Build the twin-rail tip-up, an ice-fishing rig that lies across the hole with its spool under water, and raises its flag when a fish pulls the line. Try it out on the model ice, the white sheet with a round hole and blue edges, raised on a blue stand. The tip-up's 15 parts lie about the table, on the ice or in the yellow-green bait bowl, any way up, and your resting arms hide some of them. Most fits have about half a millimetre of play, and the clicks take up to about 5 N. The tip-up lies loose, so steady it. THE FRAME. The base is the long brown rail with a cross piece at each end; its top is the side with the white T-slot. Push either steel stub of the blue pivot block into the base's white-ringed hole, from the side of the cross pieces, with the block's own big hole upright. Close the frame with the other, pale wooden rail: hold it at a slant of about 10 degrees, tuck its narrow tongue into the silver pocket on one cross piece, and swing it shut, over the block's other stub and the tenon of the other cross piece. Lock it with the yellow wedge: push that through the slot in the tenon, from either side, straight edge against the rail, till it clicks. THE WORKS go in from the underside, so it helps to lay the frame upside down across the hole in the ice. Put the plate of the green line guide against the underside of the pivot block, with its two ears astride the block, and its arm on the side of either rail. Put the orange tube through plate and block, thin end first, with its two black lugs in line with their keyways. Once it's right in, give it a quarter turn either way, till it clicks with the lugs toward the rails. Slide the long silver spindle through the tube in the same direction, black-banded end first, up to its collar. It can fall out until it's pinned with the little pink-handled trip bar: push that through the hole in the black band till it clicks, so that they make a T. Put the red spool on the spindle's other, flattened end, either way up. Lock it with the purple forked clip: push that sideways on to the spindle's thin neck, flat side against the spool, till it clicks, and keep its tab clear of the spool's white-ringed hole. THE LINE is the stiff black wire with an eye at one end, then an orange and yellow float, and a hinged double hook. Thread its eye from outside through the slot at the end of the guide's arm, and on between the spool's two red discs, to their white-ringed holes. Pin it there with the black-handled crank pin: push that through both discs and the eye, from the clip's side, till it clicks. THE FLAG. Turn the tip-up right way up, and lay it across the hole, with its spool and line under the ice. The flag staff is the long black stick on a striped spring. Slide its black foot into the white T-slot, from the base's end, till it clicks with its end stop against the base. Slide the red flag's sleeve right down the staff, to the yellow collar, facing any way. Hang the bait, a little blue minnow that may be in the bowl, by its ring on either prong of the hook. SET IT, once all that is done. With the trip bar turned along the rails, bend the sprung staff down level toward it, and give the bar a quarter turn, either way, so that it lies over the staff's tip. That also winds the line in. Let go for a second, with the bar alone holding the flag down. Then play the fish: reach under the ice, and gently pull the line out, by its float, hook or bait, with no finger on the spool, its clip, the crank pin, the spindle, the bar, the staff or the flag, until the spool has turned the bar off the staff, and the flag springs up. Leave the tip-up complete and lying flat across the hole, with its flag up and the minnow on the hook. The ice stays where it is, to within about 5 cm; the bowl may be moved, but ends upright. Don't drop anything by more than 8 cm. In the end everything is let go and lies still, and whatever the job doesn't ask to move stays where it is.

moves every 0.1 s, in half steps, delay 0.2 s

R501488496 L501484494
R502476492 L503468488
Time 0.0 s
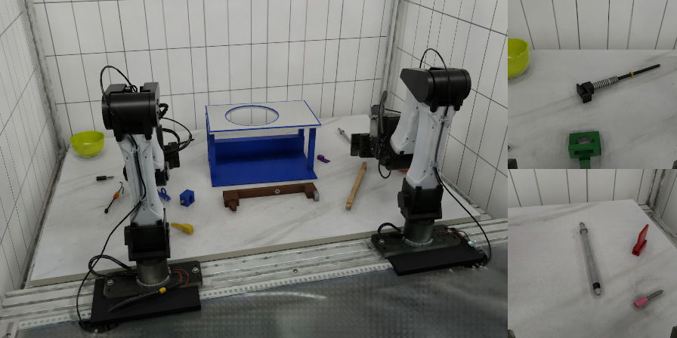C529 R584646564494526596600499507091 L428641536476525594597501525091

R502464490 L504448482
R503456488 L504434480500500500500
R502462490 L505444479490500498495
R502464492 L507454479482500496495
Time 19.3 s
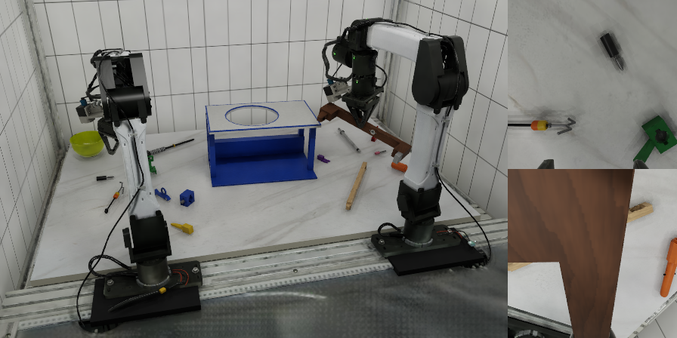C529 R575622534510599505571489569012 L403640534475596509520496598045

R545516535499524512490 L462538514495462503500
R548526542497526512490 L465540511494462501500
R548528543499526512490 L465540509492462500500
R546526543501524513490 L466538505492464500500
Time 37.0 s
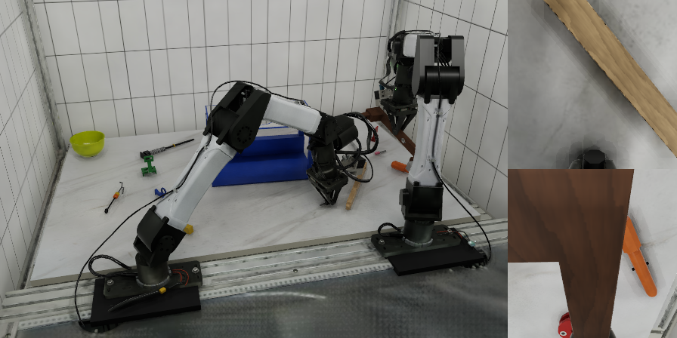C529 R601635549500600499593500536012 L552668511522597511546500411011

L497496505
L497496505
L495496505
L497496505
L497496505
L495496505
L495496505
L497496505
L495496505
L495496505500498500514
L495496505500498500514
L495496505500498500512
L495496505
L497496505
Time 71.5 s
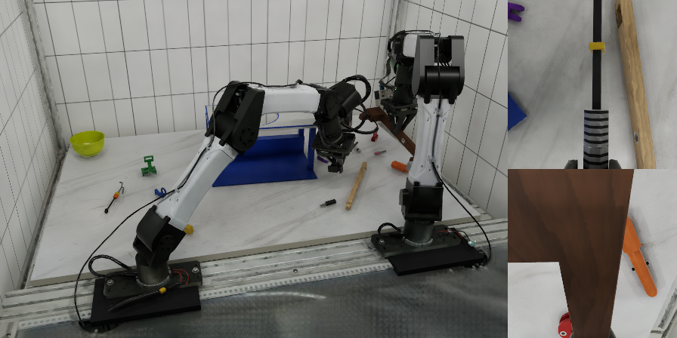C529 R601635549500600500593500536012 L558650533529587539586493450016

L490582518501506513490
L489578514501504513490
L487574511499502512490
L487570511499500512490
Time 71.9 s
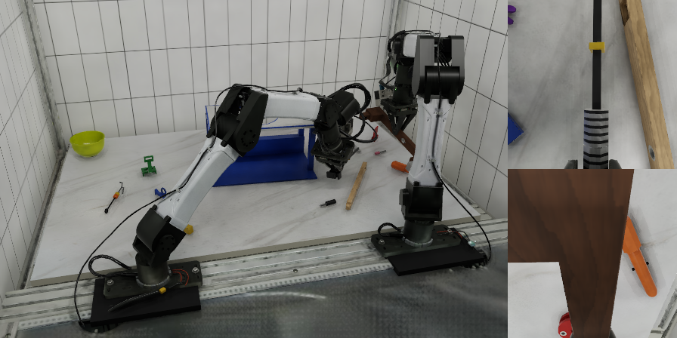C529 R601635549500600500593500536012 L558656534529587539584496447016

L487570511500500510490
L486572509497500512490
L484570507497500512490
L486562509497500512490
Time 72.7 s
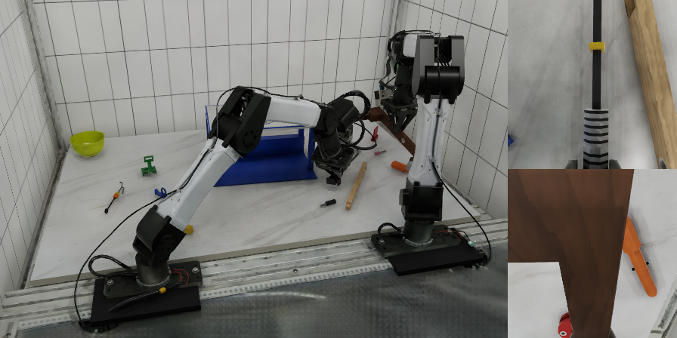C529 R601635549500600500593500536012 L559660535529587539584496446016

L484550507497500512490
L484550507497500512490
L484550507497500512490
L484550507497500512490
L486542507498500510490
L490524506501500506490
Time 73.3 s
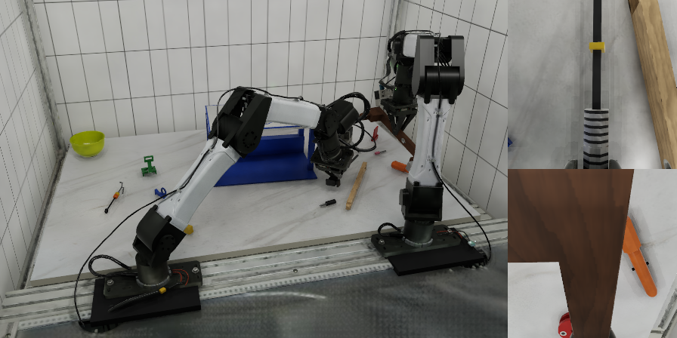C529 R601635549500600500593500536012 L558663535527588539584497446016

L497504503
L500494502
L500494500
L500494500
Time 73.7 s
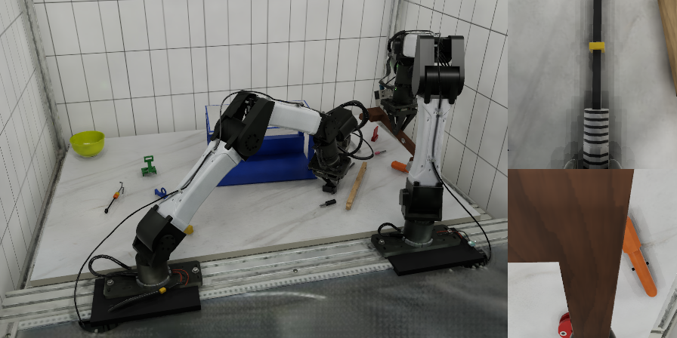C529 R601635549500600500593500536012 L557667536525589538584500446016

L500494500
L500496500
L500496500
L500496500
L500496498
L500496498
L500496498
L500496498
L500496498
L500496498
L500496498500500500514
L500496498500500500514
L500496498500500500512
L500496498
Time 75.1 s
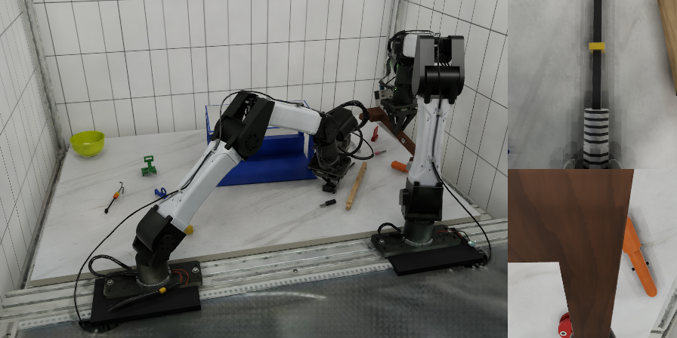C529 R601635549500600500593500536012 L557667536525589539584500446028

L500496498
L500496498
L500496498
L500496498
L496482491
L491468484
L486454478
L484434478
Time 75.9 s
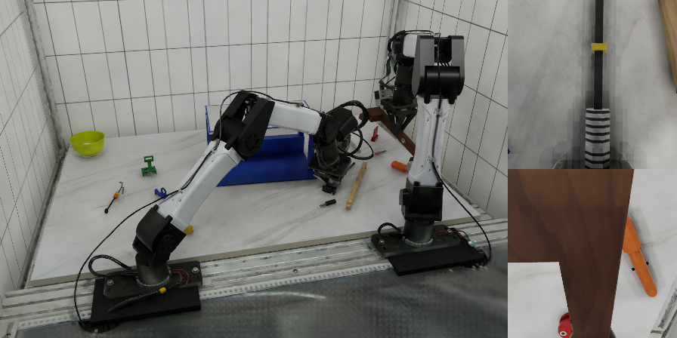C529 R601635549500600500593500536012 L556668536524589538584500446029

L486420478
L489420477
L490444479
L494468482
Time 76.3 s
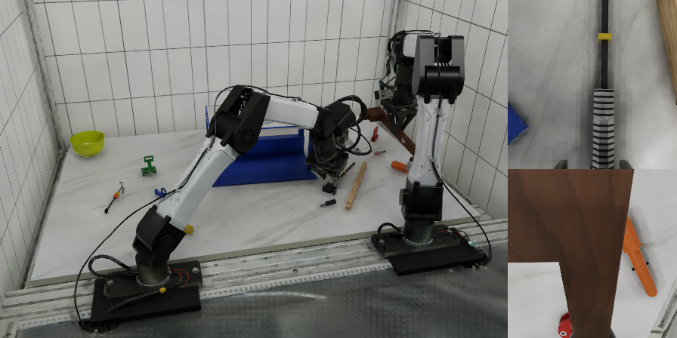C529 R601635549500600500593500536012 L554660534525589539584500446029

L493484486
L495490487
L496486489
L498486491
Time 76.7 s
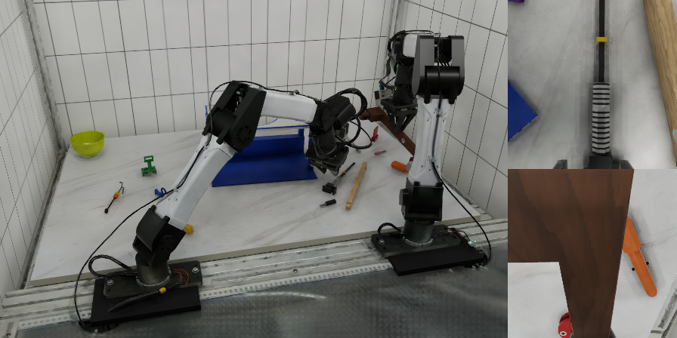C529 R601635549500600500593500536012 L553657533525589539584500446029

L498484491
L498484491
L498484491
L498484491
L498484491
L498484491
L498484491
L498484491
L500484492
L501484496
L500488498
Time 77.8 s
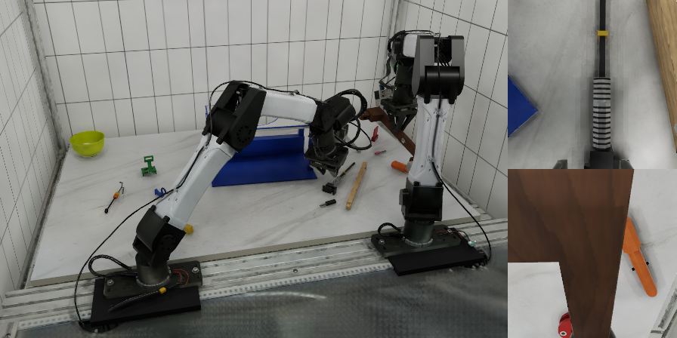C529 R601635549500600500593500536012 L553657532524589538584501446029

L500494500
hold
hold
L491476496502502500500
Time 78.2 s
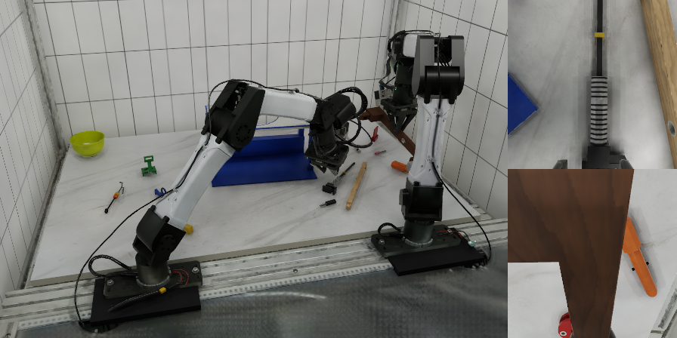C529 R601635549500600500593500536012 L553656531524589539584500446029

L481456494503504503500
L468428487506508508500
L458408485508512510500
L444396477509518514500
L433394471508520518500
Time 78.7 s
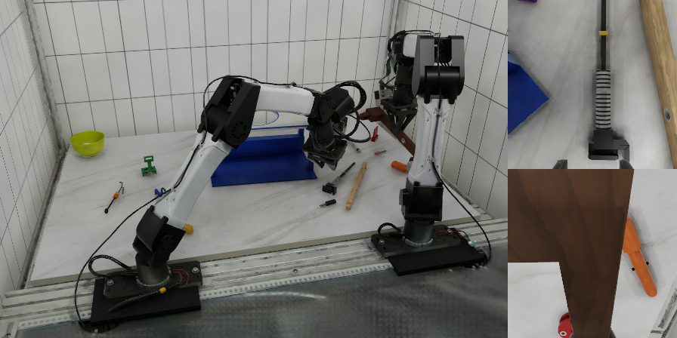C529 R601635549500600500593500536012 L551649530524589540584502445029

L422398464507522522500
L415404460506522526500
L400416469506518526505
L388426479505514526505
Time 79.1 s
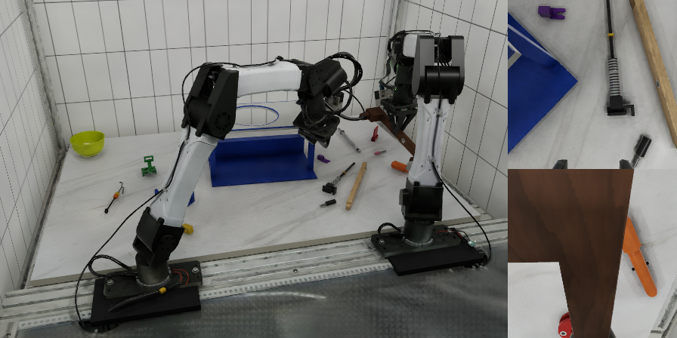C529 R601635549500600500593500536012 L542629525524587543579509439029

L387450499503508523500
L392468515502504519500
L403486521500502516500
L408496525499500514500
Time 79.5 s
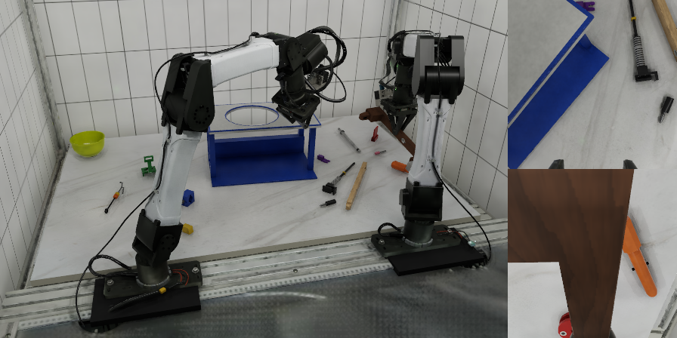C529 R601635549500600500593500536012 L525613523519587546575518436033

L414496528498498510500
L415492530499496506500
L444496520
L445498516499500504500
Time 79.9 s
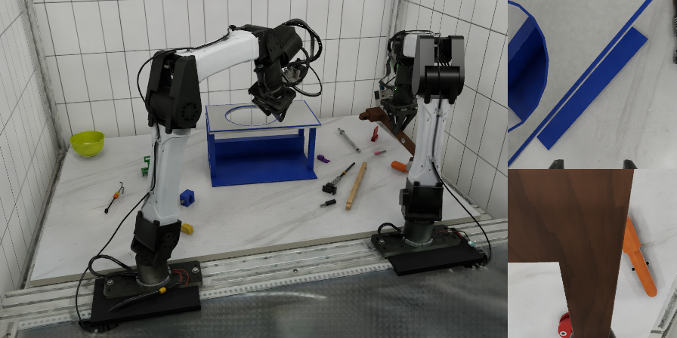C529 R601635549500600500593500536012 L510611527512587547576523440033

L441498515500500502500
L428498519500498502500
L443496518
L445494516500498500500
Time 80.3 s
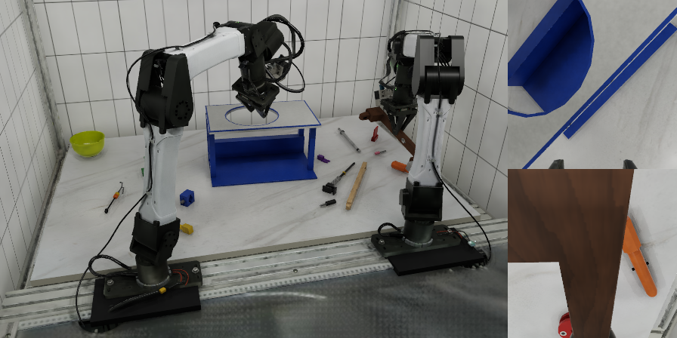C529 R601635549500600500593500536012 L499610530508587548578524443033

L443496516500500500500
L429498517500498500500
L444500514
L446502514500498500506
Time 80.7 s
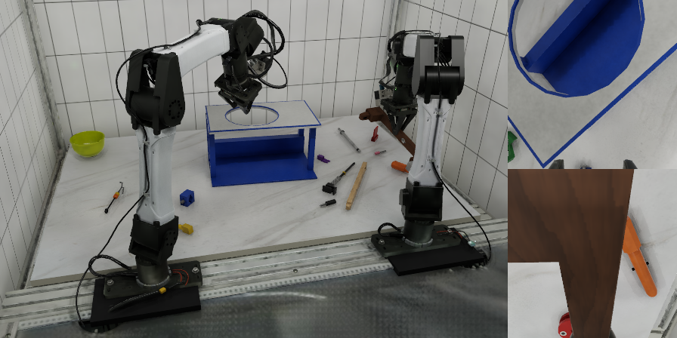C529 R601635549500600500593500536012 L487609532505587549581525447033

L443506516500496502506
L431510517500494502500
L445508516
L447510517500494500500
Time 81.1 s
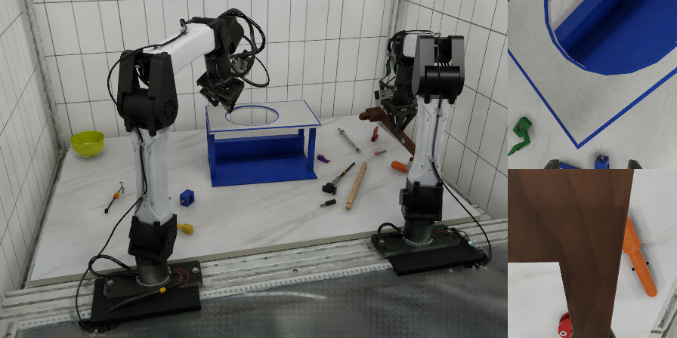C529 R601635549500600500593500536012 L478609532502588548583526450038

L444514520500492500500
L427520523500488502500
L444516520500492502500
L449518519500492502500
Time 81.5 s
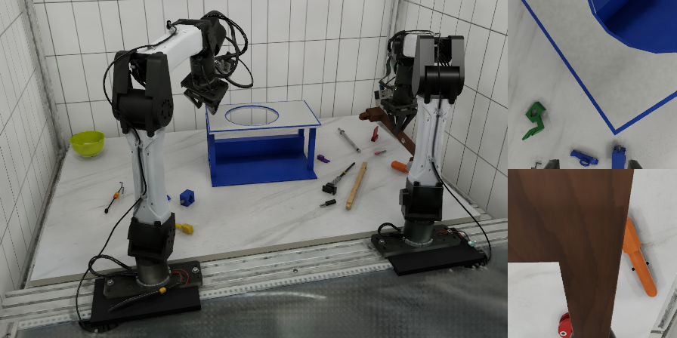C529 R601635549500600500593500536012 L465611534495589546586527457038

L443520518500490502500
L426530518497486503500
L441522517499488504500
L443522516499490504500
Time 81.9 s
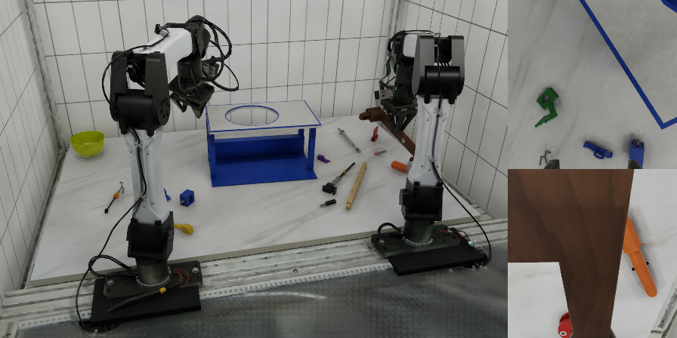C529 R601635549500600500593500536012 L455614534490590544589527464038

L438526513499488504500
L422534511495484505500
L438526511497488503500
L441526509497490503500
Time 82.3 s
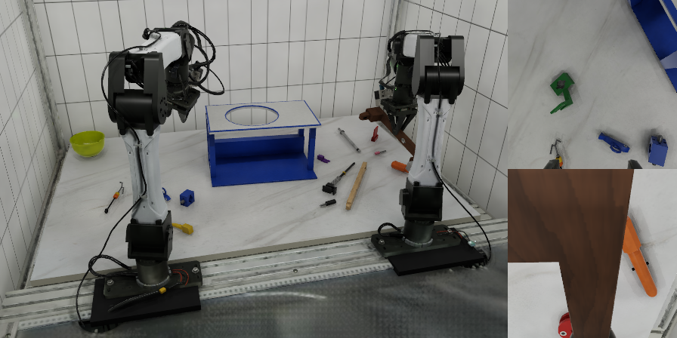C529 R601635549500600500593500536012 L444618534485590540592528471038

L437536506495490503500
L420542500493484505500
L438532504495488503500
L444536502494492501500
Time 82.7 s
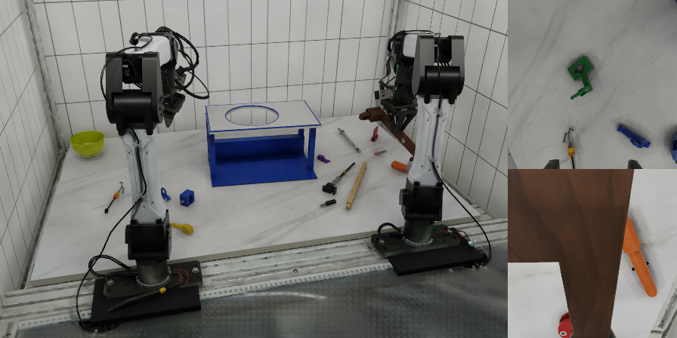C529 R601635549500600500593500536012 L434621533480591537593529479038

L441546497490492500500
L426558490488490499500
L446550496490494498500
L456560496487498493500
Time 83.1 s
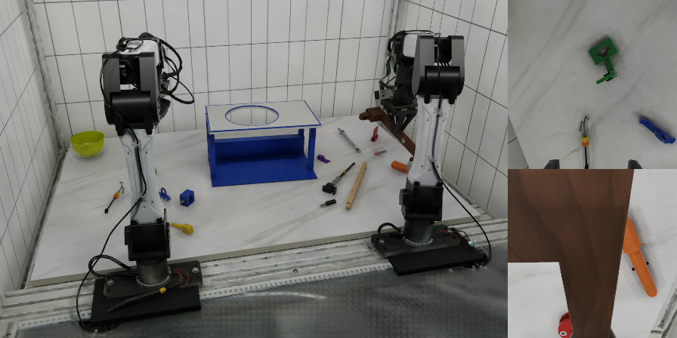C529 R601635549500600500593500536012 L424624530476591532594530486038

L459568493486502489500
L448582484483502486500
L461570489487502487500
L472570490487506483500
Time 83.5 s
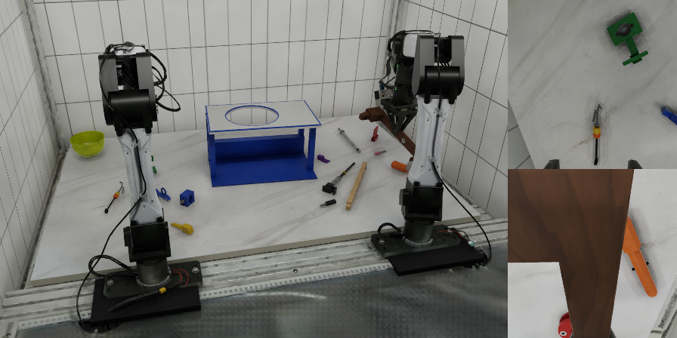C529 R601635549500600500593500536012 L415631526476594526595528488038

L479576485488510479500
L474586478487510475500
L475588474487510475500
L484576482491512475500
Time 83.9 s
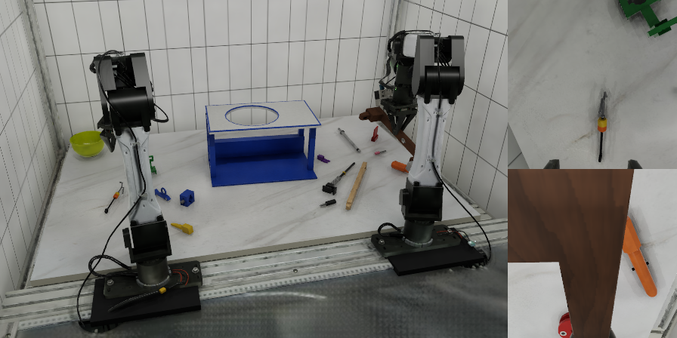C529 R601635549500600500593500536012 L410639521482596520597520487038

L492564488495512476500
L495554493497510479500
L500542498498508483500
L502540498497508485500
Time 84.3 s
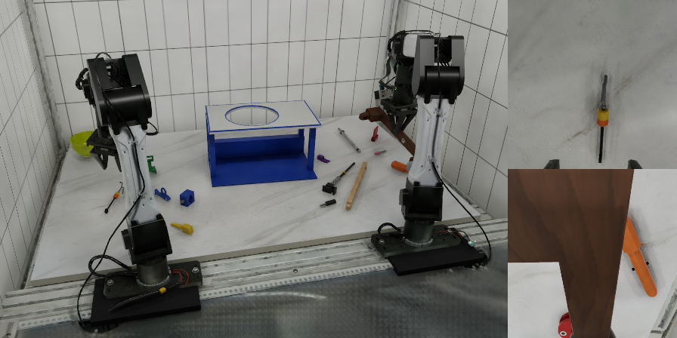C529 R601635549500600500593500536012 L406646517490598516598513485038

L503540497497508485500
L501542494496506483500
L500542492496506483500
L502542492495506485500
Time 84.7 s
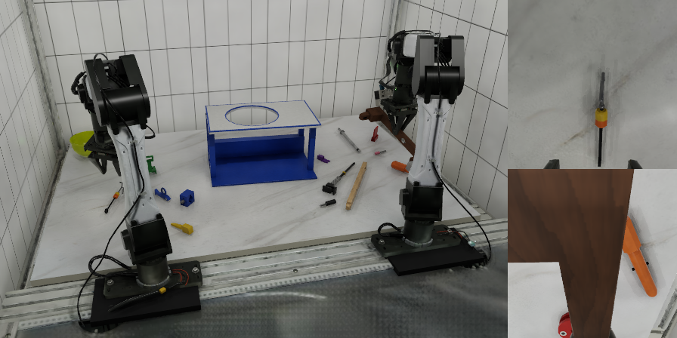C529 R601635549500600500593500536012 L406649515494598516598508483038

L502540492495506485500
L503538495497504485500
L502534498497504487500
L506530499497504487500
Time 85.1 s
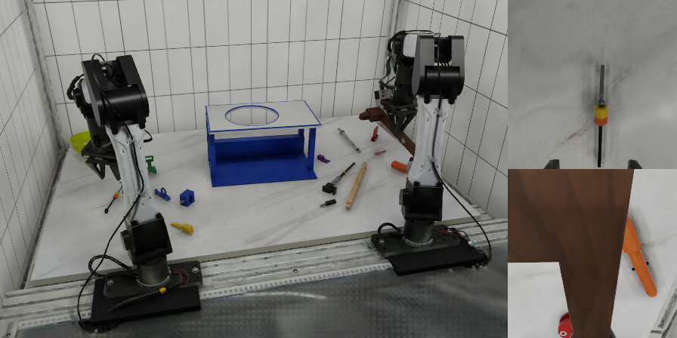C529 R601635549500600500593500536012 L405651514497599516598505483039

L505526503498504489500
L505526503498504489500
L506526501498504489500
L506526501498502489500
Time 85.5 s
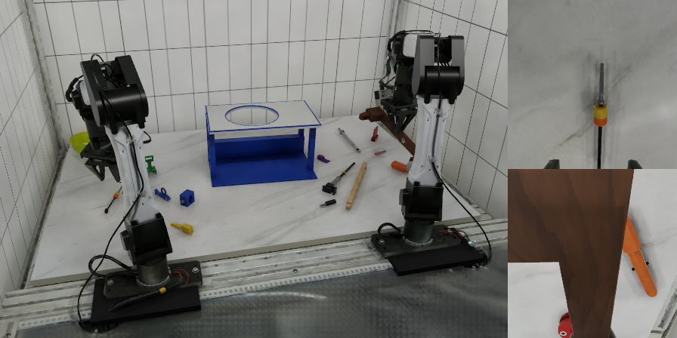C529 R601635549500600500593500536012 L405651513498599516598504482039

L506526501496502489500
L504524501496502491500
L504524501496502491500
L504524501498502491500
L504524501498502491500
L504524501496502491500
L504524501496502491500
L504522501496502491500
L504522501496502491500
L504522501496502491500
L504522501496502491500
L504522501496502491500
L504518501498502491500
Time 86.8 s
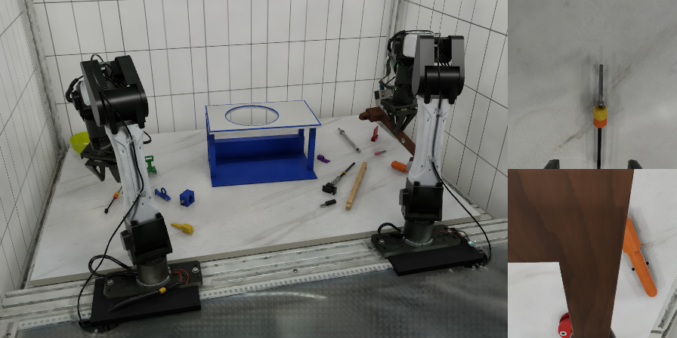C529 R601635549500600500593500536012 L405652513499599515598504482039

L502508502501502494500
L501500504
L501498504
hold
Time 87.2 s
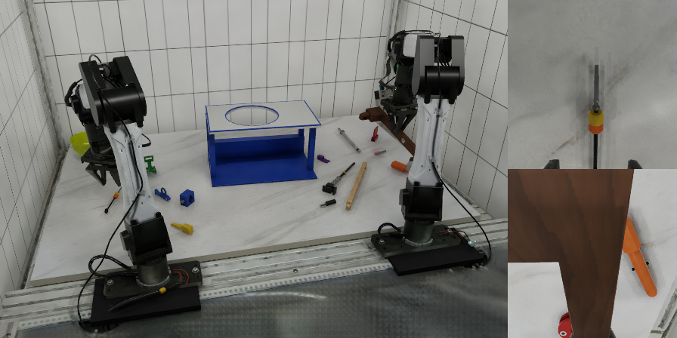C529 R601635549500600500593500536012 L405655513502599514598500482039

hold
L501518506
L500534508
L502546509
L503546507
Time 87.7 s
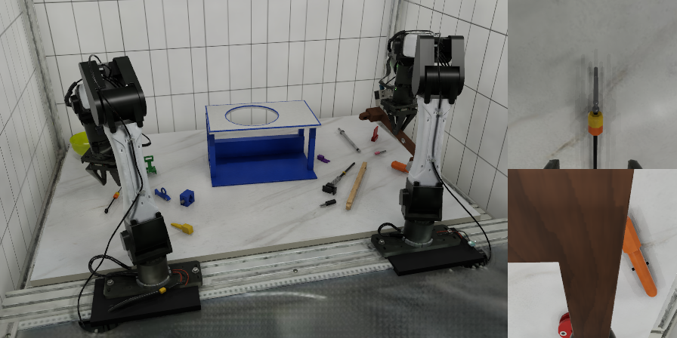C529 R601635549500600500593500536012 L405656514502599515598501481039

L502538509
L502530511
L504526509
L505526507
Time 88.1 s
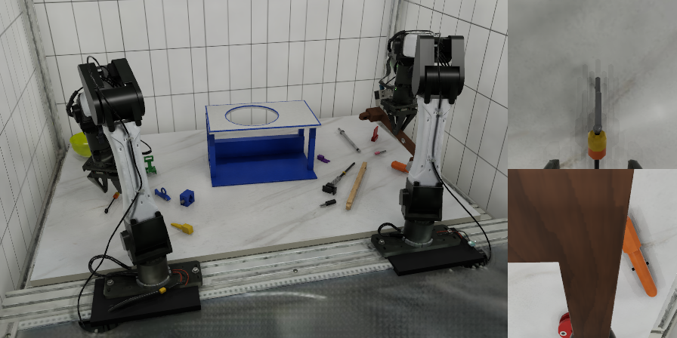C529 R601635549500600500593500536012 L405662514503599514598500481039

L505522505
L505524505
L507524504
L507520504
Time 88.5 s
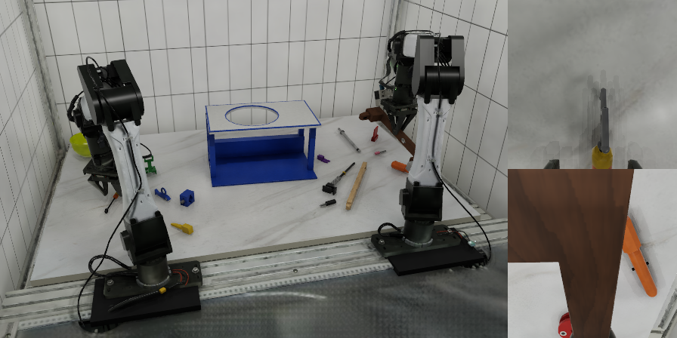C529 R601635549500600500593500536012 L405664515502599515598501481039

L508516502
L506510501
L508508500
L508510500
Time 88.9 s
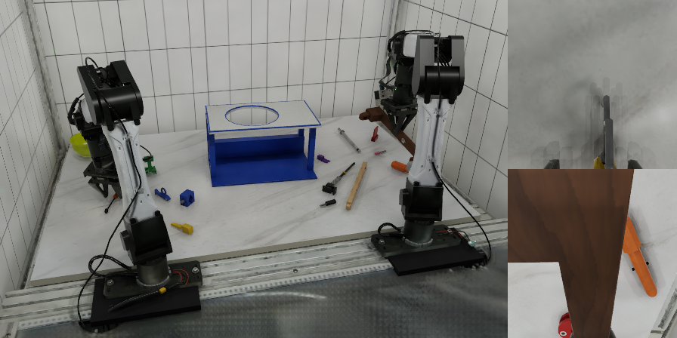C529 R601635549500600500593500536012 L404666515502599515598501481039

L508510500
L509508498
L509510498
L509510498
L509510498
L509508498
L509508498
L508508500
L506506499
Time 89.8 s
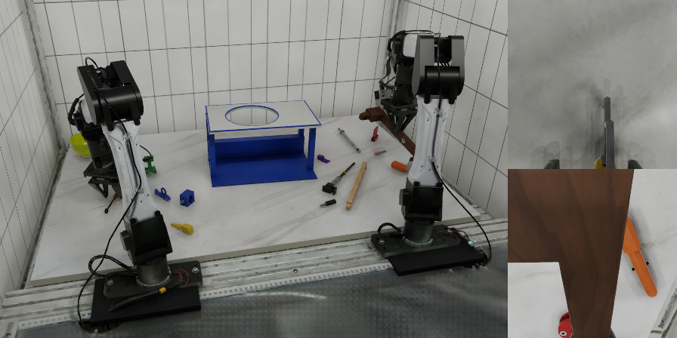C529 R601635549500600500593500536012 L405666515502599515598501481039

L506506499
L506506499
L506506499
L506506499
L506506499
L506506499
L506506499
L504504501
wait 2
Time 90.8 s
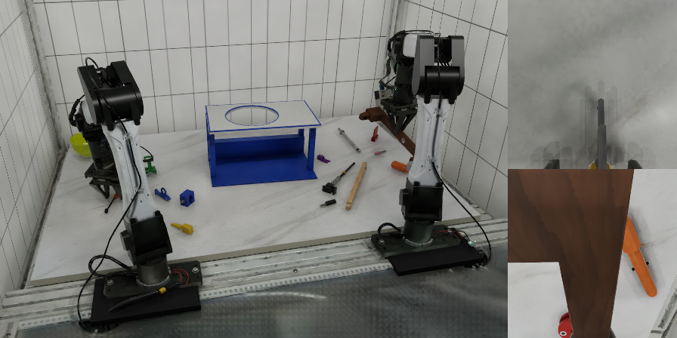C529 R601635549500600500593500536012 L405667515503599515598500481039

hold
L500498502500500500461
L500496502500500500461
L500496502500500500485
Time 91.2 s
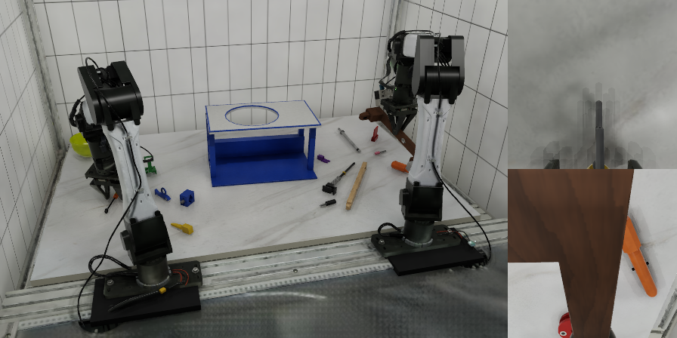C529 R601635549500600500593500536012 L405667515503599515598500481015

L500496502500500500490
L500496502500500500490
L500496502500500500490
L500496502
L497496503
L497496503
L497496503
L497496503
L497496503
L497496503
L497496503
L497496503
L497496503
L497496503
hold
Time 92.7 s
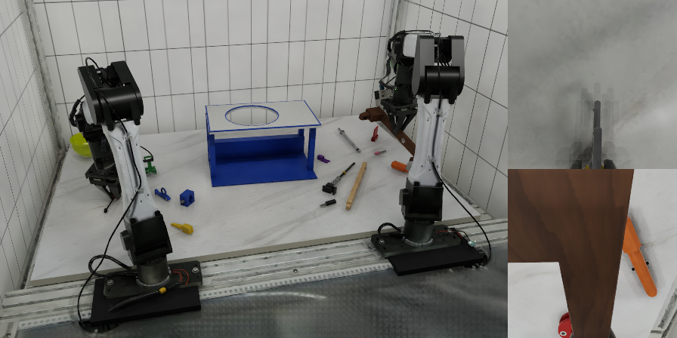C529 R601635549500600500593500536012 L405667515503599515598500481011

hold
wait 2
L500478498
L501456496
L516440483
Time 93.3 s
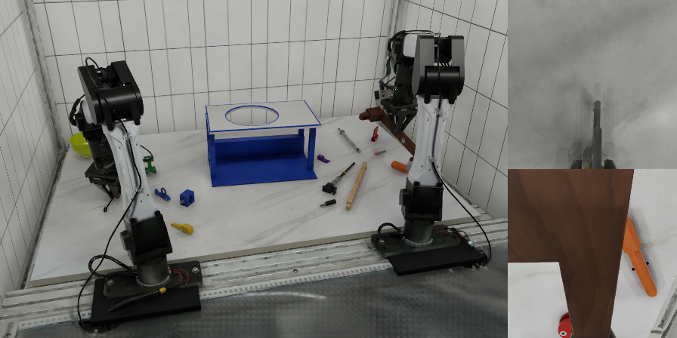C529 R601635549500600500593500536012 L405666516503599515598500481011

L534432469
L556436453500502500490
L572448442
L574468437
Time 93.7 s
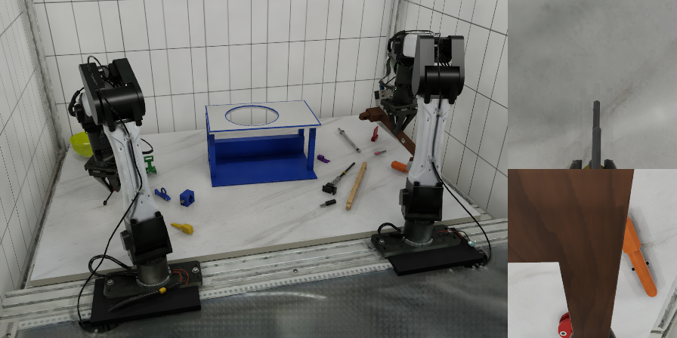C529 R601635549500600500593500536012 L408657515502599517598501480011

L577482441
L577486448496500499490
L583486451
L558490462
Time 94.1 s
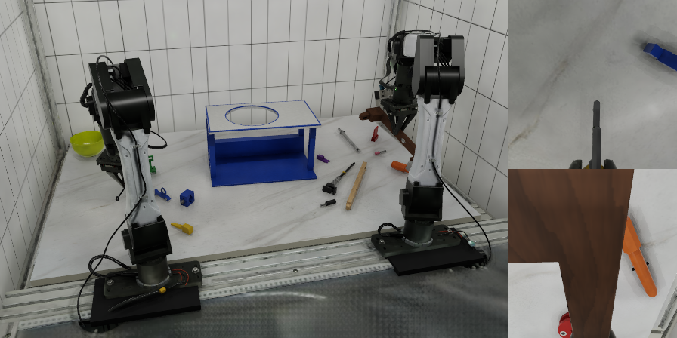C529 R601635549500600500593500536012 L421653508504599516597500478011

L555492467
L560496468497494503490
L574496463497496503490
L556494471
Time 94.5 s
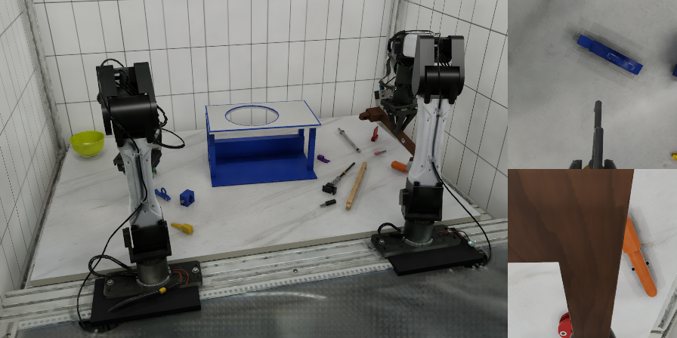C529 R601635549500600500593500536012 L432651504505599515597498476011

L551494475499494504490
L555498473497492503490
L572500471497494505490
L553500475499494504490
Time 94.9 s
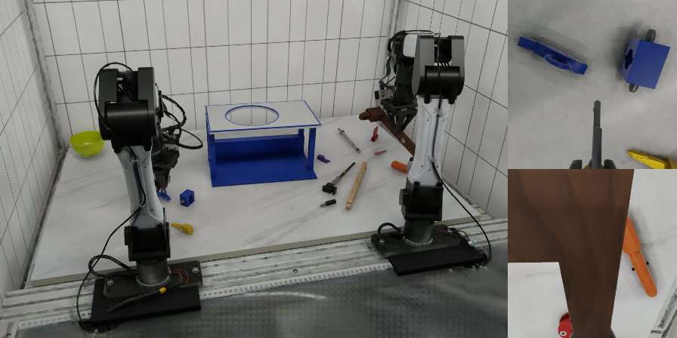C529 R601635549500600500593500536012 L444650501506599515596498474011

L548500478499490504490
L551500481499490504490
L570500481499492506490
L551500485501494504490
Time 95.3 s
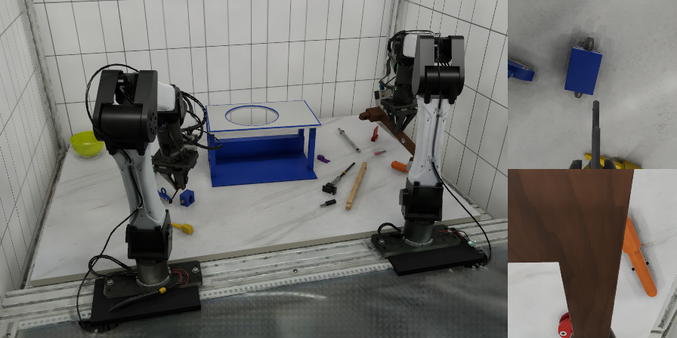C529 R601635549500600500593500536012 L456650500506599514596498473011

L545500490501490504490
L550498495501488504490
L568498497503492507490
L551498501503494505490
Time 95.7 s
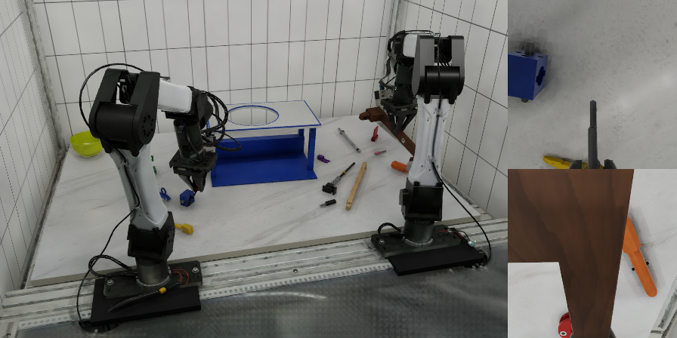C529 R601635549500600500593500536012 L466650497507599513596497472011

L548496507503490505490
L553494510505490505490
L571494512505494505490
L552496507505494503490
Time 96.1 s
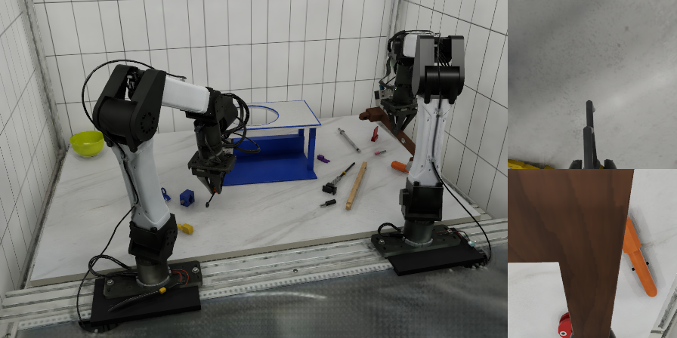C529 R601635549500600500593500536012 L479650496506599511596497471011

L546498512505492503490
L552496516505492505490
L571496520507494506490
L554498514505496503490
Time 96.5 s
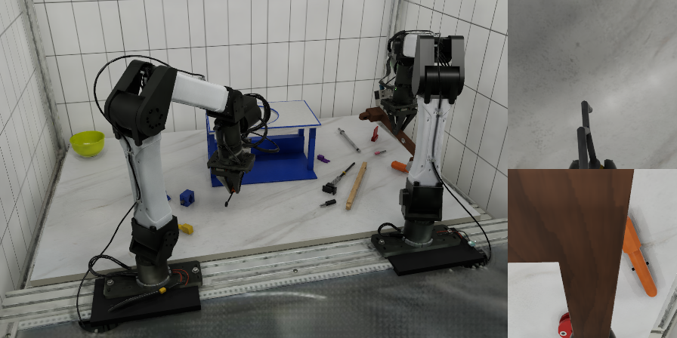C529 R601635549500600500593500536012 L490650497506599511596497471011

L548500515505494503490
L551502518505494505490
L571502522507496506490
L552504514505496505490
